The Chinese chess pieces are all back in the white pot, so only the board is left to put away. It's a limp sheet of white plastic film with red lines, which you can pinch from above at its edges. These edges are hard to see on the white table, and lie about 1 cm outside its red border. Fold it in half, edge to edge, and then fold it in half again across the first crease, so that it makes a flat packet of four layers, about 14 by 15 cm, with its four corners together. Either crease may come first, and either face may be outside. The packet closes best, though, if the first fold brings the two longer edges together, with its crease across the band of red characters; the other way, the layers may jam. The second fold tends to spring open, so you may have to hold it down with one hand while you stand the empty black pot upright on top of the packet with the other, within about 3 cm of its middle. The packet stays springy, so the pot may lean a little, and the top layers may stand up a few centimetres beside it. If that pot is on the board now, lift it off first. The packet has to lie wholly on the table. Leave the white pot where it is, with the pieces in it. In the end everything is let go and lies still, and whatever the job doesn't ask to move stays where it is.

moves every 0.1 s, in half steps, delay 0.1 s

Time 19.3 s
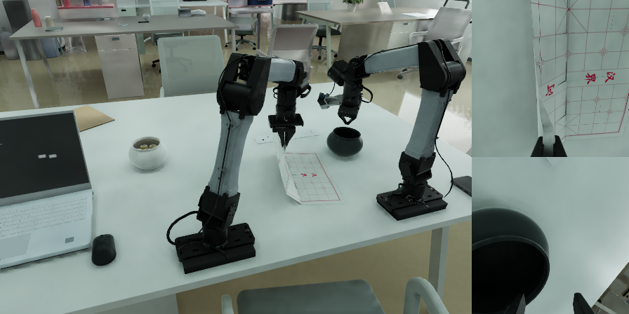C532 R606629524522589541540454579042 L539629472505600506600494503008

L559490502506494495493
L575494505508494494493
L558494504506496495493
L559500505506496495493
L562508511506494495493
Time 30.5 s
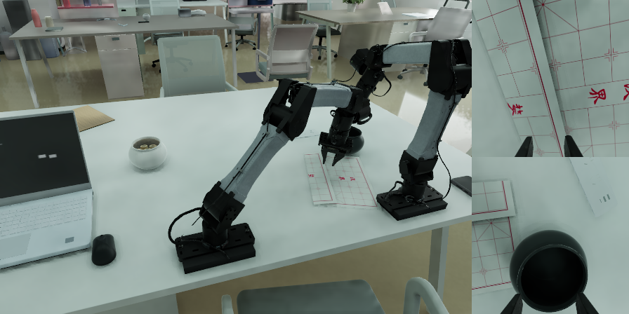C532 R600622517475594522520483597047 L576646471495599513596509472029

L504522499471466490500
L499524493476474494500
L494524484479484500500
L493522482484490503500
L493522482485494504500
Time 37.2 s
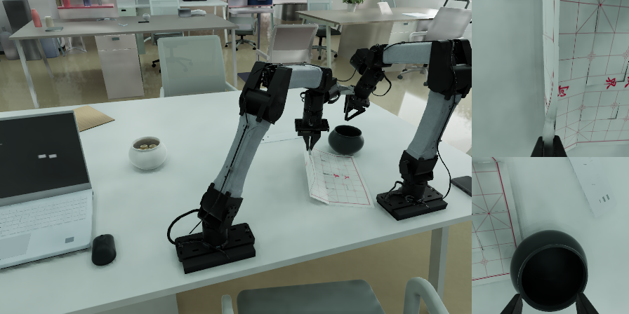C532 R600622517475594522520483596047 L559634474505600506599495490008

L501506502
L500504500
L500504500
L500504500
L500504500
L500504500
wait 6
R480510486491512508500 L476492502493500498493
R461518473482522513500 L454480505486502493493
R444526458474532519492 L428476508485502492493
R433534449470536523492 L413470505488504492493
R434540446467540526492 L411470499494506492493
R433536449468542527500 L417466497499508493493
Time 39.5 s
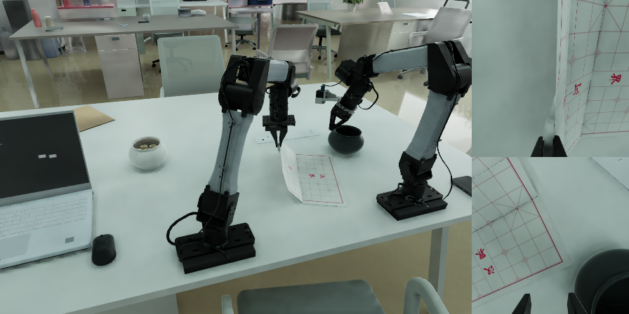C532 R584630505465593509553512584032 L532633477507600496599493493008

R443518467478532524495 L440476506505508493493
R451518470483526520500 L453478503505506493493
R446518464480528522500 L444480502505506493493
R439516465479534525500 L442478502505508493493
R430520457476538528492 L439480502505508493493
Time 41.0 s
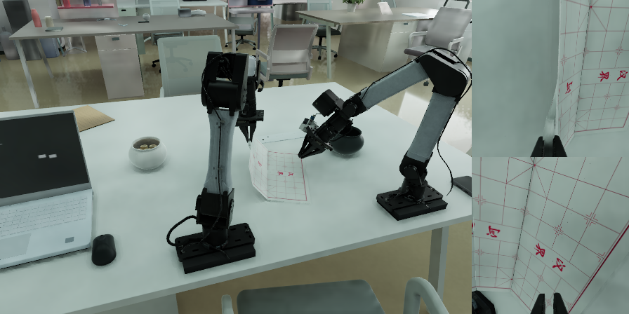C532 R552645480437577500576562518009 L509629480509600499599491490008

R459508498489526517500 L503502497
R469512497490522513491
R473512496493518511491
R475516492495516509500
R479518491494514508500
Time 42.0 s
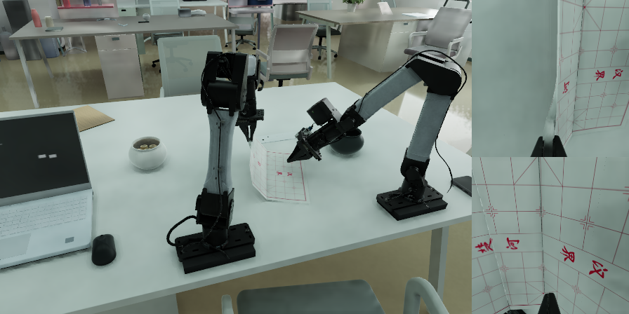C532 R542646475428569505569572493000 L510629479510600499599490490008

R496512501
R497512500
R499514498
R502514499
R502512499
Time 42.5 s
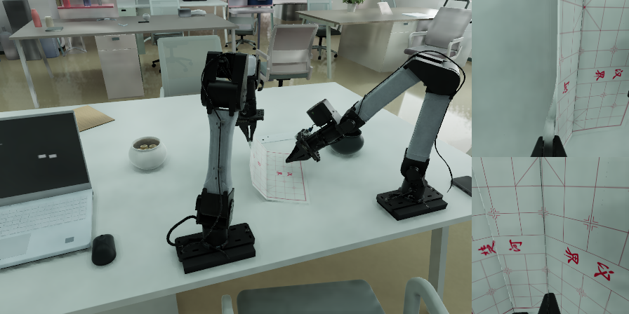C532 R541647476427568506567574491000 L510629479510600499599490490008

R500504500
hold
hold
hold
hold
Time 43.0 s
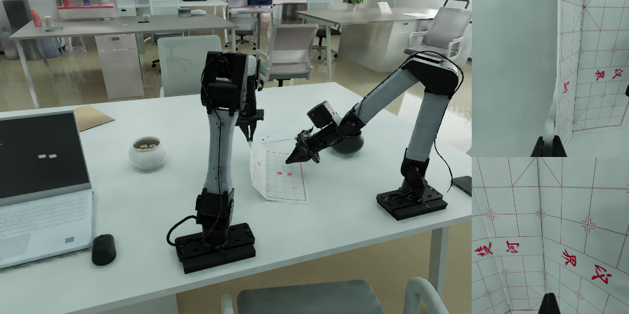C532 R541648476426567507567574492000 L510629479510600499599490490008

hold
R497520503
R495534507
R494542508500500497500
R494526508
R492512509
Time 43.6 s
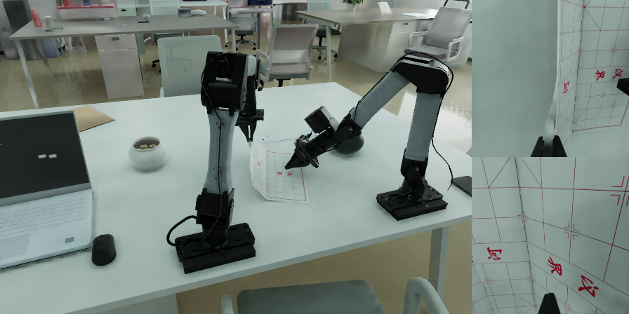C532 R541655476428570506569572491000 L510629479510600499599490490008

R492508509504502505500
R495512507
R497516505
R497512505
R495510504
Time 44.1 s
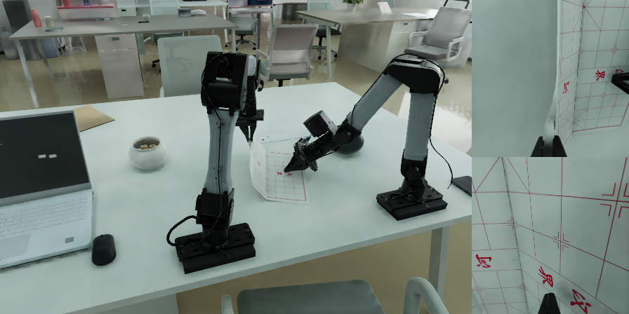C532 R541657476428569507568572491000 L510629479510600498599490490008

R497510503
R497512503
R497508503
R497502503
hold
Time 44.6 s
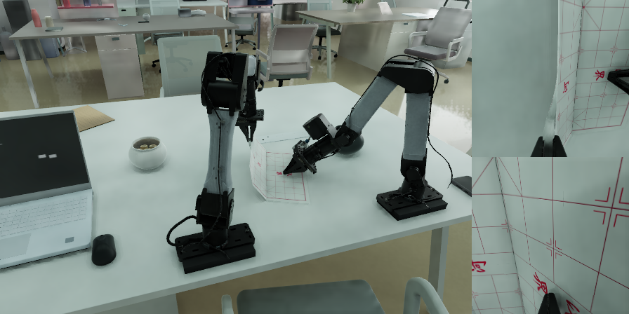C532 R540659477427568507568573492000 L510629479510600498599490490008

hold
hold
R501506502 L507492499500500497493
R501510502 L514486498499500496493
R500510500 L527478498499500493493
R503508500 L539472496499502490493
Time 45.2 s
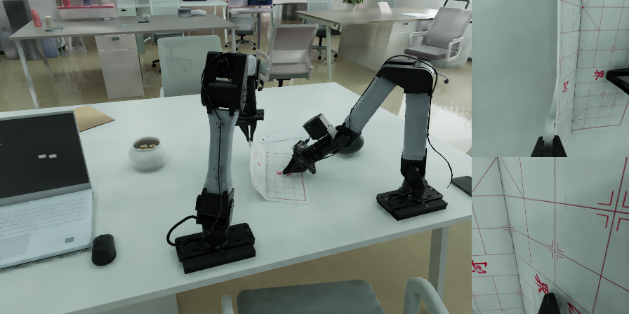C532 R540659477427567508567574492000 L510628479510599498599490490008

R504508499 L562470493498502486493
R506508498 L579470488497500484493
R506510498 L585480489497498484493
R506510498 L579490488496498485493
R506508498 L566496491497496487493
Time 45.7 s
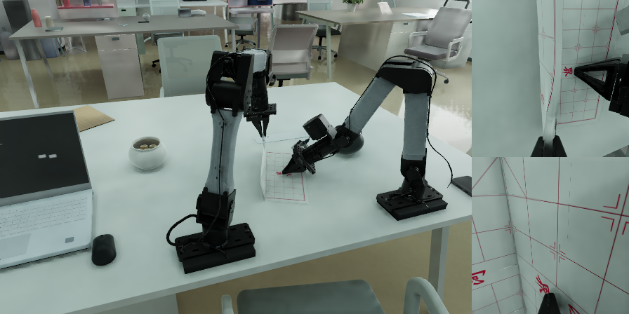C532 R539659477426567508566574492000 L522624478516599498598483487008

R506508498 L544496497498494491493
R506508498 L537498498499494490493
R506508498 L534498500501496492493
R506508498 L536500499501498492493
R506508498 L534502500501498492493
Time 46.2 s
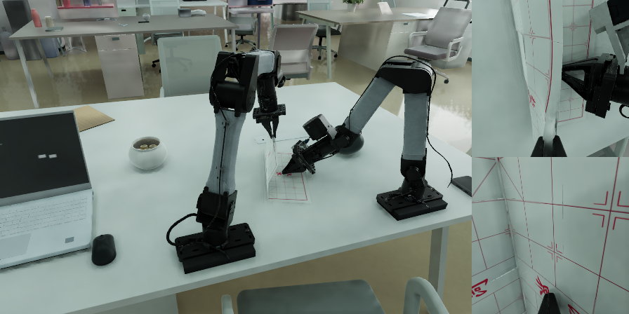C532 R539659477426567508566574492000 L529624477520598497597480489008

R506508498 L531502500501498492493
R506508498 L531502500501498492493
R506508498 L531502500499500493493
R506508498 L531504497499500493493
R505506496 L526502499499500493493
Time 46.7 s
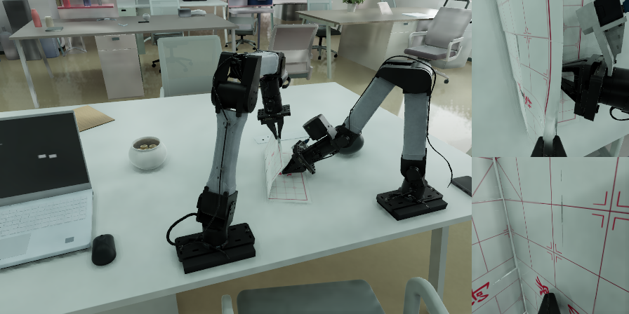C532 R539659477426567508566574492000 L534625476522597496597478489008

R505506496 L518498500500500494493
R505506496 L511498501
R506506498 L511498501
R506506498 L511498501
R505506496 L511498501
R505506496 L511498501
R505506496 L508498501
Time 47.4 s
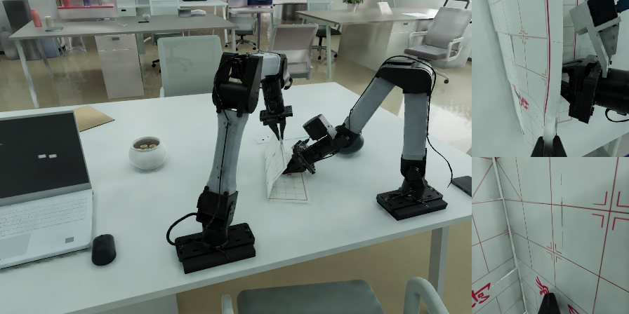C532 R539659477426567508566574492000 L535625476523597496597476490008

R504506499 L506498500
R504504499 L503496500
R504504499 L503496500
R503504497
R503504497
R503504497
R503504497
R503504497
R504504499
R504504499
R504504499
R503504497
R503504497
R503504497 L513508500502494499493
R504504499 L527516498500488500493
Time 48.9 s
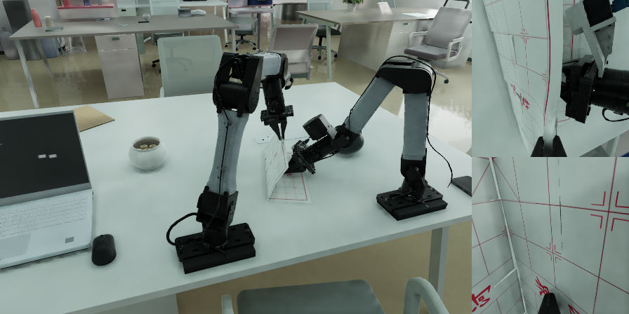C532 R539659477426567508566575492000 L536625476524597496596476490008

R531494490 L537522498500488500493
R558486482 L541530496500490503493
R563486478 L527532498500492503493
R565478481500494497500 L521540500498494504493
R570476483503490497500 L518548500498494507493
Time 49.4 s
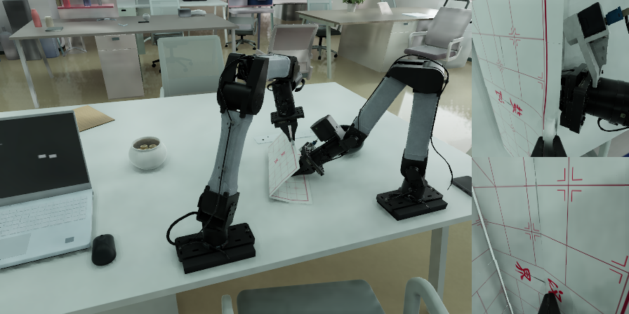C532 R547659473428569506568572490000 L545626476526596498596474492008

R578472481503486497500 L523554499496494508493
R557472484506488500500 L517550499496496508493
R550468484506488498500 L513554500498494510493
R551462483507490496500 L511560501500494513493
R565458484508492494500 L517568501499494514493
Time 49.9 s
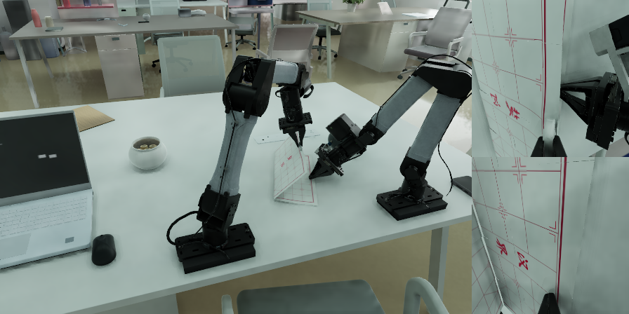C532 R565659468435576502576565490000 L552632475527596498596473493008

R545460491510494499500 L508562501500496516493
R543452492509494495500 L503568503500494518493
R546446490508494488500 L497568505501494520493
R552434493510494487500 L497574505502494521493
R526438507512496495500 L490562503501494520493
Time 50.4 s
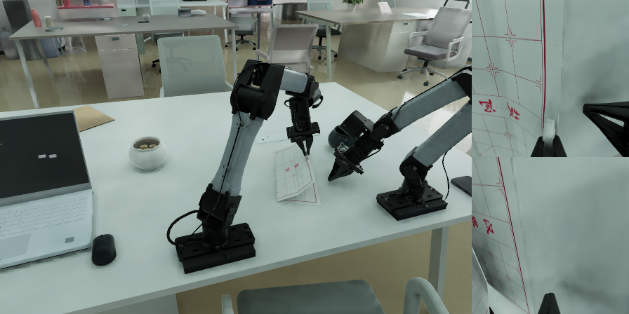C532 R577655463444583498583556490000 L558640474524597496597476493008

R517436511511496491500 L485560504502494521493
R515438511511496488500 L481558505504494520493
R506428516514496488500 L481560505502494521493
R500432518516496494500 L481558503501496520493
R496440517516496497500 L477552501503496519493
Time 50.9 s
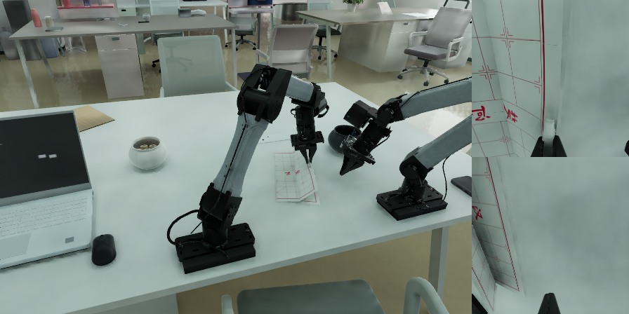C532 R585648461457590496590543490000 L561648474519598497598481493008

R491444518514496501500 L474542503503496516493
R484444519515496506500 L473536505503496516493
R478442524516496507500 L471538503501496517493
R477446522516496507500 L472540500501496517493
R475446523516498507500 L473540499501496517493
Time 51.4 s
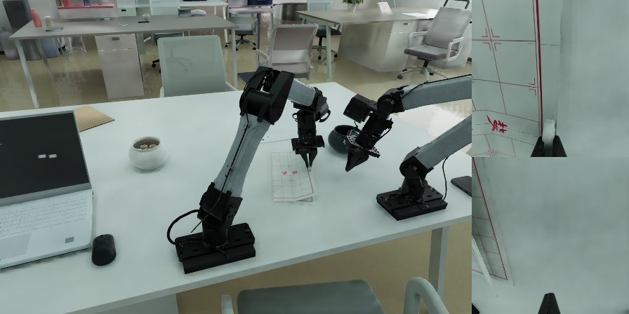C532 R588644460466594495594534490000 L561651475516599498598484493008

R475448523515498508500 L473536499500496516493
R475454523515498511500 L470534499500496516493
R474460525514500514500 L470532499500496516493
R471464524516500516500 L470528499500496516493
R467464526515500518500 L469528497500498516493
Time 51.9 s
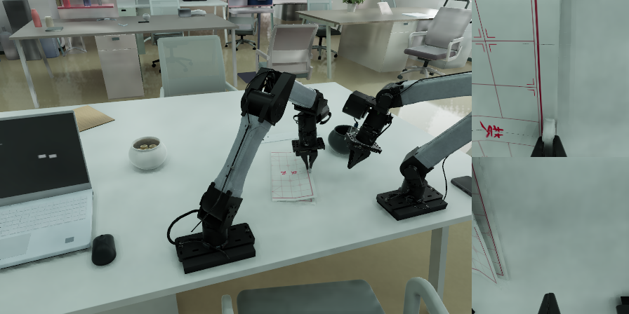C532 R590642460471596495595529491000 L561653475515599498599485494008

R465464527517498520500 L469528497499498514493
R465464527517498520500 L473524496499498511493
R467466526515500518500 L480516498499498508493
R474474519513500515500 L490506501
R483484511508500509500 L495500504
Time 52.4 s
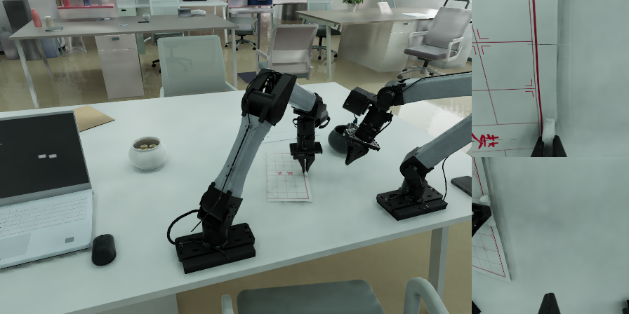C532 R587638462466594499594534493000 L558656474510599498599490494008

R494496505
hold
hold
hold
hold
